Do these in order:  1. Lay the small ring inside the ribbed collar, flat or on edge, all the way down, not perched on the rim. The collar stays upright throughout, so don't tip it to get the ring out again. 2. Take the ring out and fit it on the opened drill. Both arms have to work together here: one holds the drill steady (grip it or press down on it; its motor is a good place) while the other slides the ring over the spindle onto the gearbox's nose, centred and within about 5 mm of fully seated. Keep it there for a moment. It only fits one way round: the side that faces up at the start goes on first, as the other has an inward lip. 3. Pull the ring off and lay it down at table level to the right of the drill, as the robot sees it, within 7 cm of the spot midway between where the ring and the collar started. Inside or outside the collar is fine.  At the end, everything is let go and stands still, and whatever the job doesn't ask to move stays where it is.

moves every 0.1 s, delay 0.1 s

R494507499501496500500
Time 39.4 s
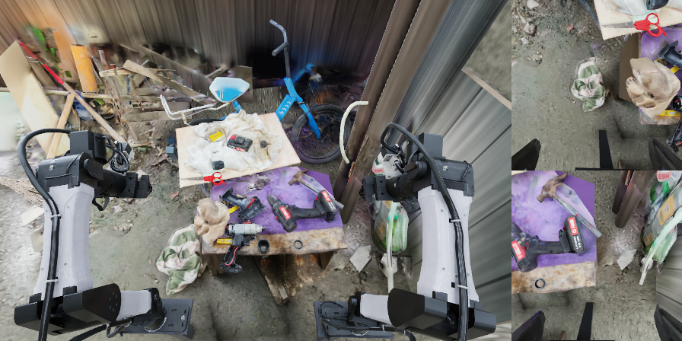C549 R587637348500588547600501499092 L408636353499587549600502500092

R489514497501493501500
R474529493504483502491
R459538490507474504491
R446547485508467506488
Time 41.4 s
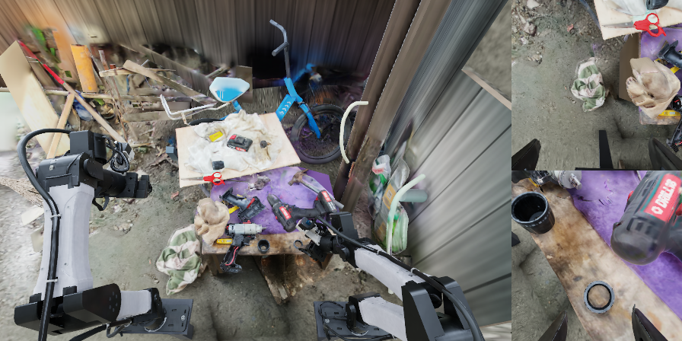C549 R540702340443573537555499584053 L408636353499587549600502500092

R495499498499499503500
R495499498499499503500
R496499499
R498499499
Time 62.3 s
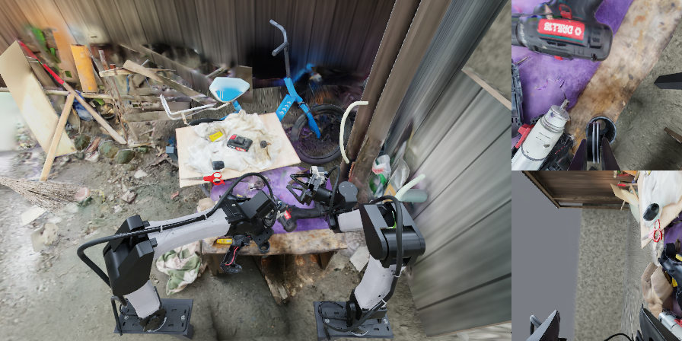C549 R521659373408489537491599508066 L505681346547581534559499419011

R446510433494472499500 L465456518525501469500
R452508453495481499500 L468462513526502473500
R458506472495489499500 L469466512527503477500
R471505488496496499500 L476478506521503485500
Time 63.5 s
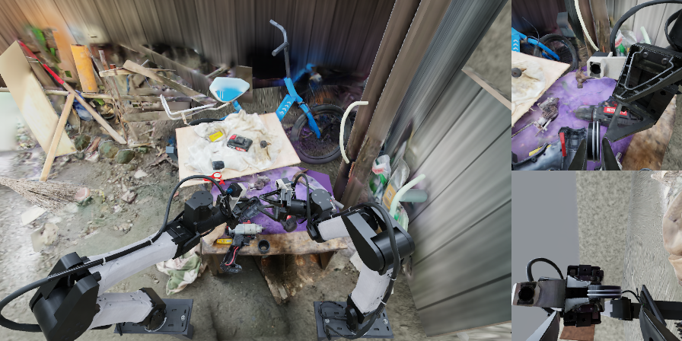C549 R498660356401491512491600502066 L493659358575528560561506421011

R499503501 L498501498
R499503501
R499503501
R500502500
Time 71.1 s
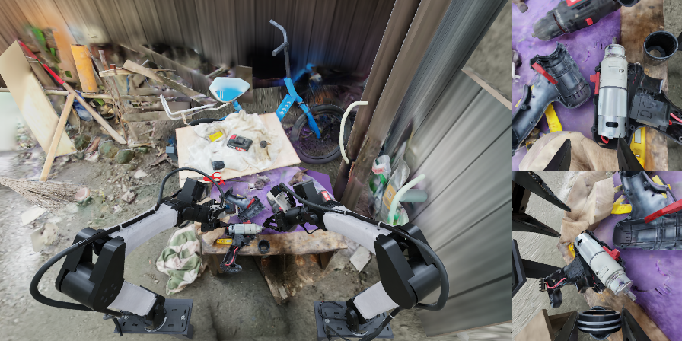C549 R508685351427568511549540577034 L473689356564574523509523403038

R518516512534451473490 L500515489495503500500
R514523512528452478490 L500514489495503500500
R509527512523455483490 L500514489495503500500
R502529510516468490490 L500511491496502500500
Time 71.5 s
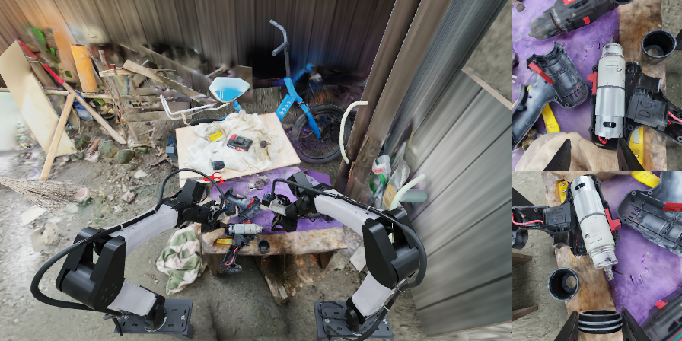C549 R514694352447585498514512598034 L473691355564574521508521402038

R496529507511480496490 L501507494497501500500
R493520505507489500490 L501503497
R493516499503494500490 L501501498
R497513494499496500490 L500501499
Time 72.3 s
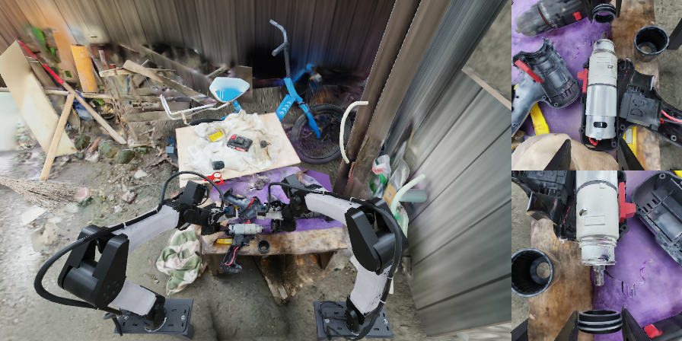C549 R514702355451587499498500600034 L473692354564574519507519402038

R499506495
R499505495
R498502496
R498500498
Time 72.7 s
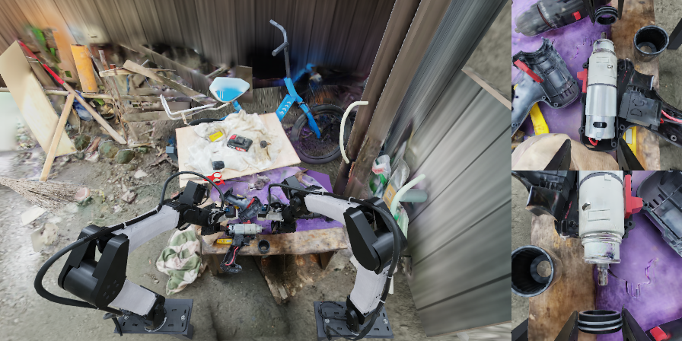C549 R514703354452588498498501600034 L473692354564574518507519402038

R497499499
R498499499
hold
hold
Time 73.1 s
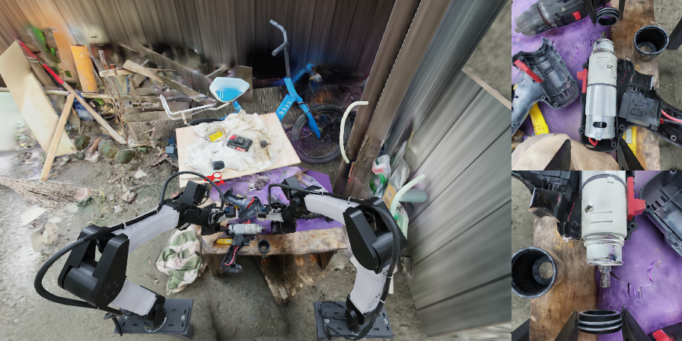C549 R513703354451587497497502600034 L473692353564574518507518402038

hold
hold
R499500500499500499504 L502501500
R498500501 L503503500500501500500
R495499502498502499500 L506507501500502500500
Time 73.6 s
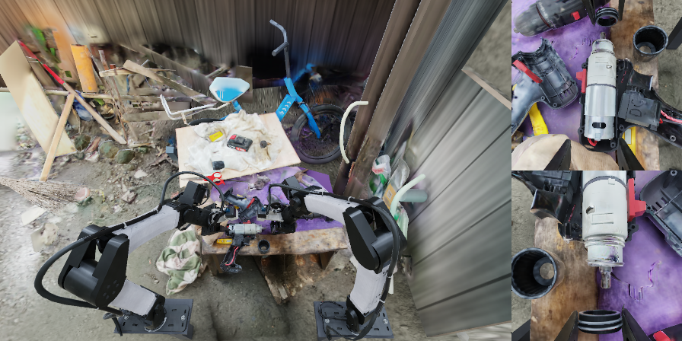C549 R513704354451587496497503600034 L473693353564575517506518402038

R493497504497504499500 L509509503501502500500
R491495505497505499500 L508511503500502500500
R489493508497506499500 L505511503499501501500
R491493508498506499500 L502511503
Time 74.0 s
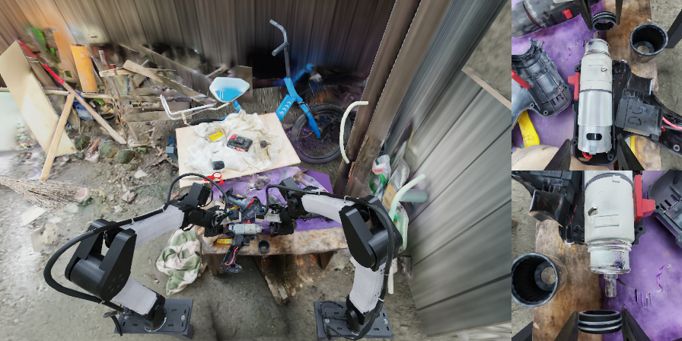C549 R511705353452587493499507600034 L475698353564576514503515401038

R493493508499505500500 L502510504499500501500
R496494507500504500500 L501507504
R496493508500503500500 L500505504
R497493508 L500503503
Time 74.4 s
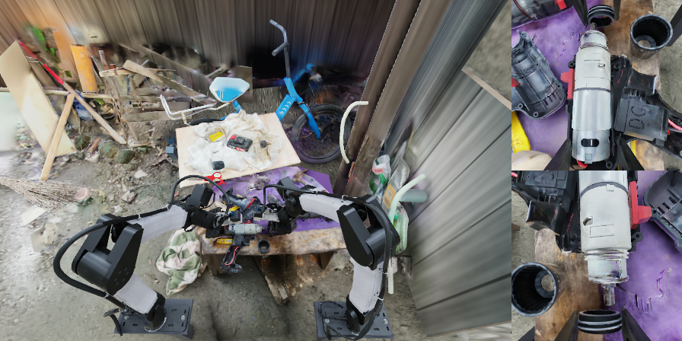C549 R510705353452587493501509600034 L476700353563576513503514401038

R497493508 L500502503
R497493507 L500501503
R497493507 L500501502
R498494505 L500501502500500500494
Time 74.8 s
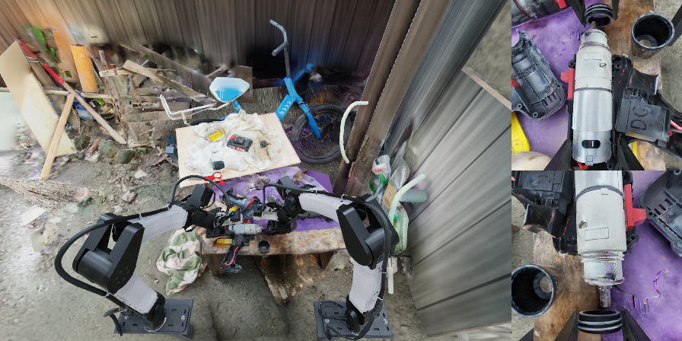C549 R510704354451587493502509600035 L476700353563576513503514401038

R499497503 L500501502500500500494
L500501502500500500489
L500501501499500500489
L500501501499500500494
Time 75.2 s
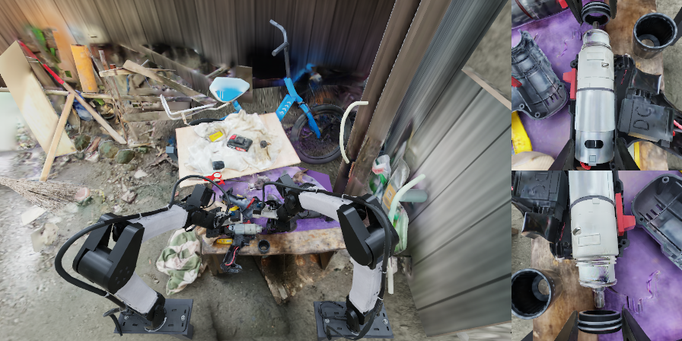C549 R509703355451587494503509600035 L476700353563576514503515401033

L500501501499500500494
L500501501499500500494
L500501501500500500504
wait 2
R498500500501499500500
R496499500502499500500
R493499500503498501500
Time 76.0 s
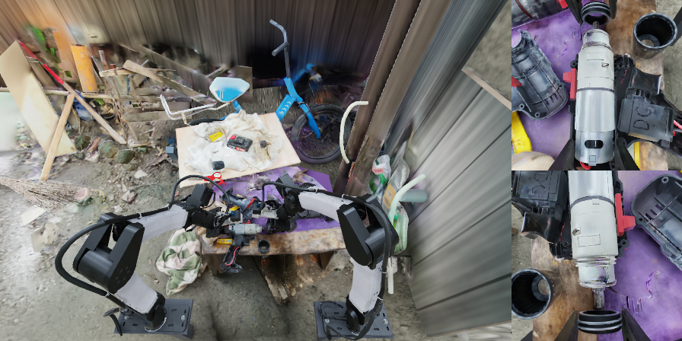C549 R509703355451587494503508600035 L476700353563576513503515401033

R491498501503498502500
R490498501504498502500
R490498502504498502500
R491498501504498502500
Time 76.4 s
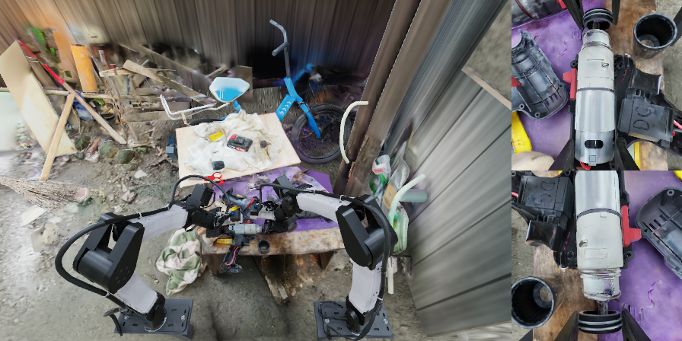C549 R506703354451587495500506600035 L476700353563576513503515401033

R492498502503498502500
R494498502503499502500
R494498502503499502500
R496498502
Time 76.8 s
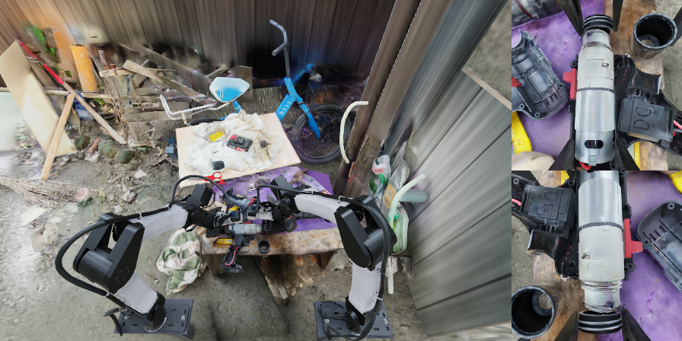C549 R504703354450586496498503600035 L476700353563576513503515401033

R497499501
R497499501
R497499501
R497499500
R498499501
R499499499
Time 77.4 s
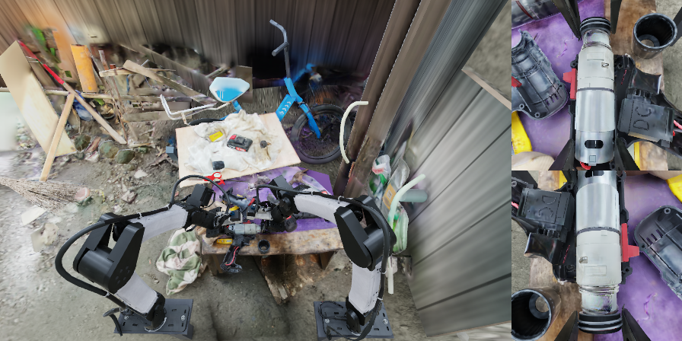C549 R504703355450586497498502600035 L476700353564576513503515401033

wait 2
R499502499
R499504498499499500500
R499506498
R498508497498499500500
R498510496
R498511496497499499500
R498510495497499499500
R499509495497499500500
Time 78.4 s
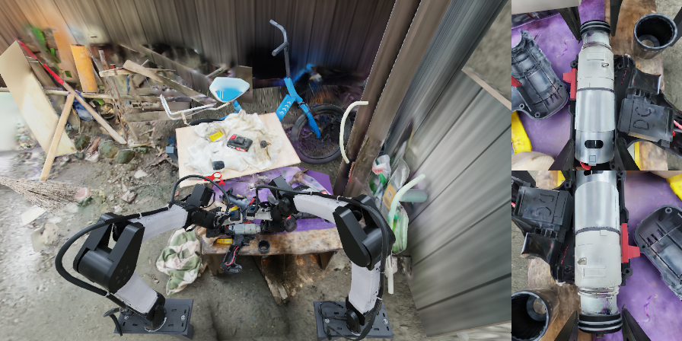C549 R503704355450586497497502600035 L476700353564576513503515401033

R499507495498500504500
R498506493499500508500
R498505493499500511500
R498504493497500511500
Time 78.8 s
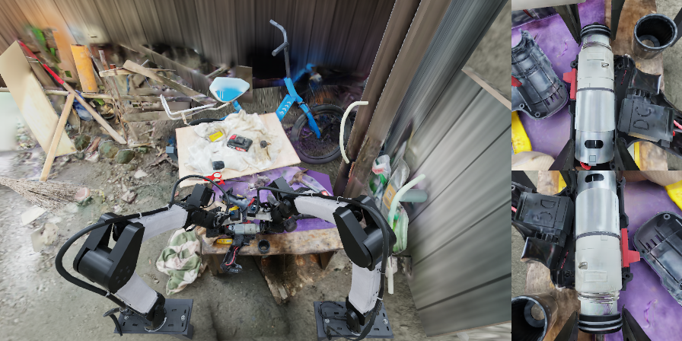C549 R502704355444583499498500600035 L476700354564576513504514401033

R498503493496499511500
R497502493496499511500
R498502493497499508500
R498502493497499505500
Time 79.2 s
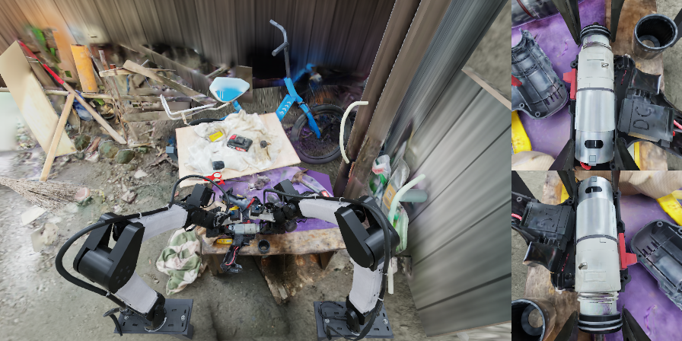C549 R502704355435576499498500600035 L476700354564576513504514401033

R499502493497499502500
R499502493497499502500
R499501495
R499500498
R499500498
R499500498
R499500498
R499500498
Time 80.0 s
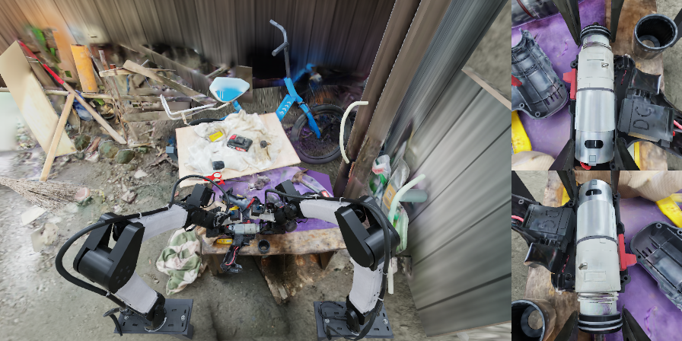C549 R502704355434575498498500600035 L476700354564576513504514401033

R499500498
R499500498
hold
hold
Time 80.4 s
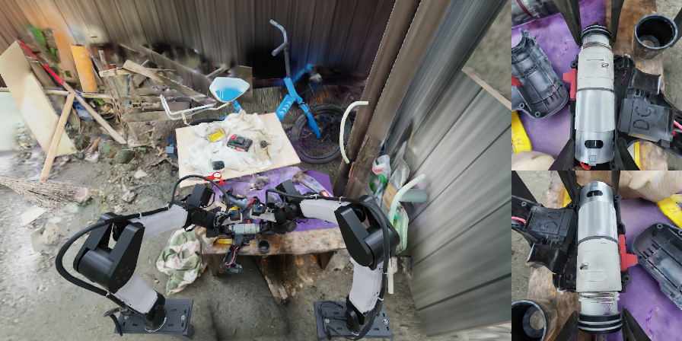C549 R502704355433574497498502600035 L476700354564576513504514401033

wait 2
R501500502500501500500
R503500505
R505500507501502499500
R507500508501503499500
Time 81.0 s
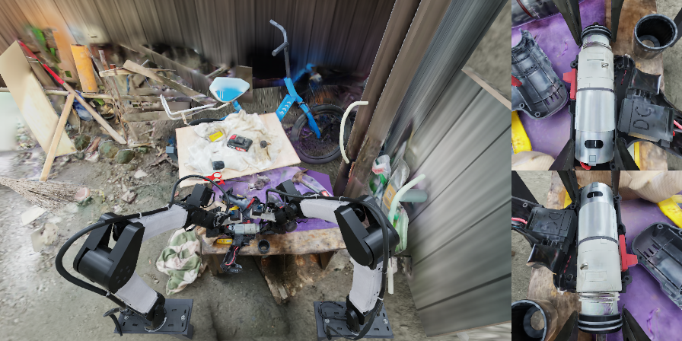C549 R501704355432573496497503600035 L476700354564576513504514401033

R511500508500504498500
R514500508500505497500
R518499506498506496500
R522498505497506495500
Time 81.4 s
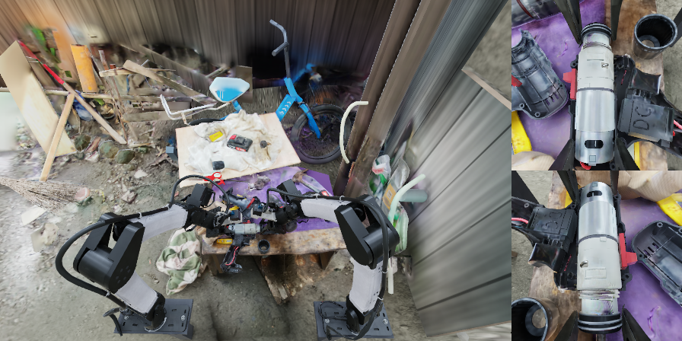C549 R503704355432573495499506600035 L476700354564576513504514401033

R525497504496507495500
R526497502496507494500
R521494505500506496500
R517492507502505497500
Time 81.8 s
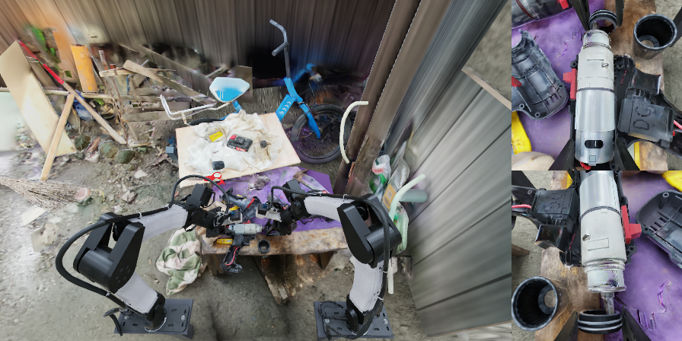C549 R508705353435575490503515599035 L476700354564576513503514401033

R514492509504505497500
R513492509505504497500
R513493509505504496500
R512493509505504496500
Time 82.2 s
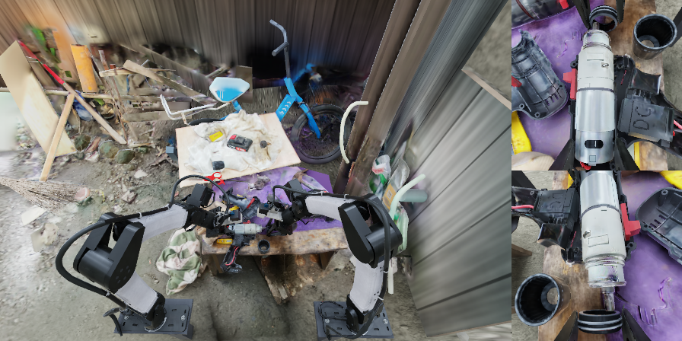C549 R508704353434575490503516599035 L476700354564576513503514401033

R512493509505504496500
R512493510505504496500
R510494508505503497500
R506497505504502498500
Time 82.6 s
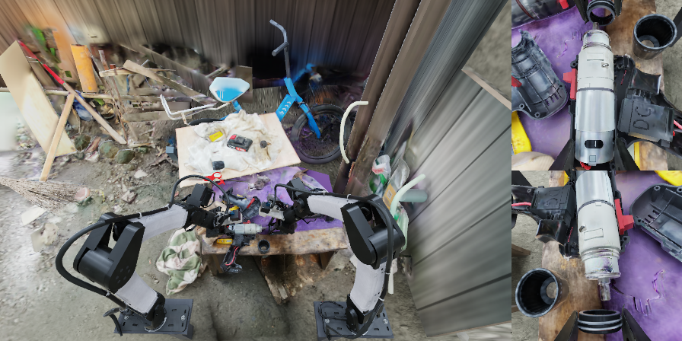C549 R511703354436576493506514599035 L476700354564576513503514401033

R503500502
R502502499
R501503499
R501502498
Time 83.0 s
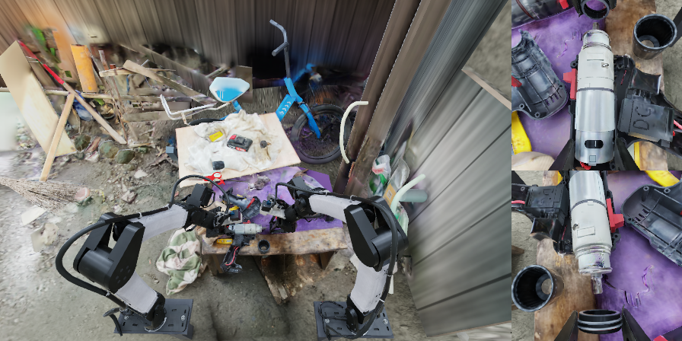C549 R512702355437577496507512599035 L476700354564576513503514401033

R500502498
hold
hold
hold
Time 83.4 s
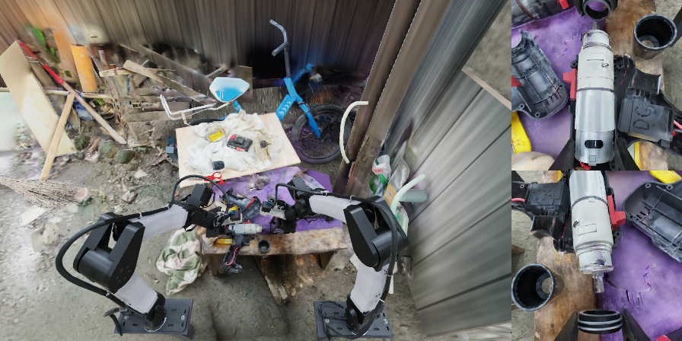C549 R512703355437577495507512599035 L476700354564576513503514401033

hold
R501495500 L500500500500500501514
R503490500501501501500 L500500500500500501513
R509485493502498491500 L500499501501500501508
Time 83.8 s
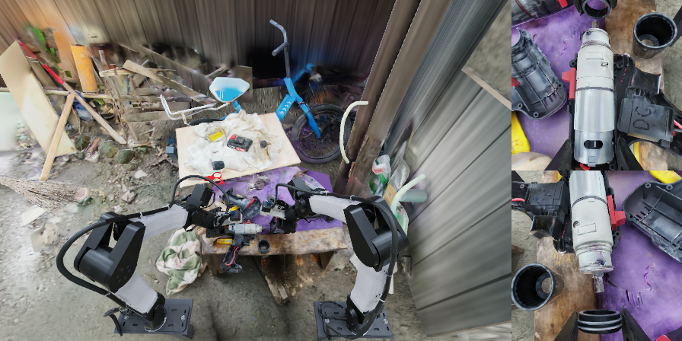C549 R512702355436577496507511599035 L475702353563577511503512401045

R515483486503495482500 L501493503
R517489485508490470500 L501494503
R512493489513483464500 L501494503
R513501489515479460500 L501490503504500499500
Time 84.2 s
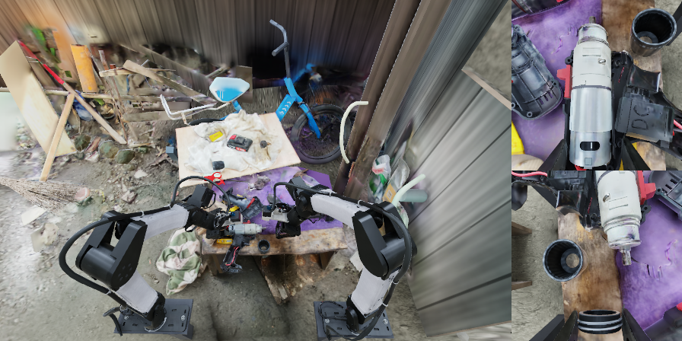C549 R518699346459591490503513599035 L475702353563577511503512401045

R518507491516478459500 L501487503504500499500
R515517500513484470500 L501478504507500497500
R510525507510490481500 L501470504509500496500
R508527508505495488500 L502464504511500495500
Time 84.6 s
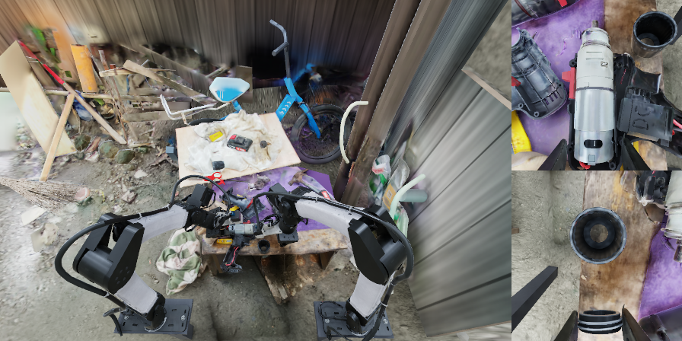C549 R522701342490599496488502599035 L476698354563576516503518402045

R506528502501496492500 L502463503511500494500
R505525497499497493500 L501465502510500495500
R503521496498497494500 L501467501510500495500
R502516496498497495500 L501473501508501496500
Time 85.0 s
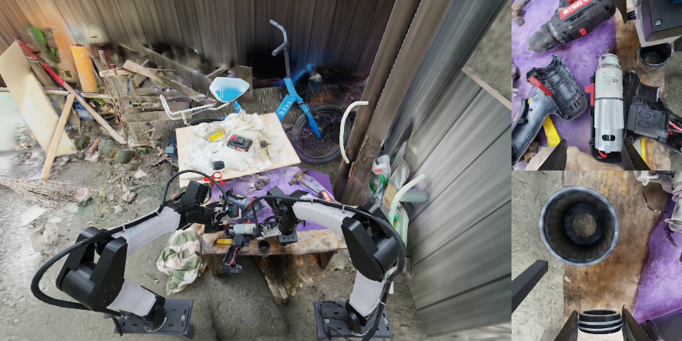C549 R523705344493600499487500599035 L476687355567570524505529404045

R502514496498497496500 L501480501505501496500
R501512495498497496500 L500488501503501497500
R501512495497497496500 L501491500502500498500
R501511496498497496500 L501491500502501498500
